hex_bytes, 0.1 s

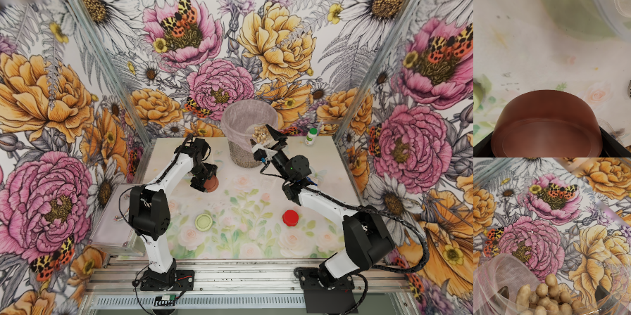R 83 531 525, -55 -34 76, 64 -76 12, 84. L -133 785 474, 25 97 8, 44 -18 88, 82. Camera 909, -1 78 62, 100 1 0

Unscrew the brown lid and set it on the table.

7C786A8897FD8377D94AB7D68178AF8668608314F7
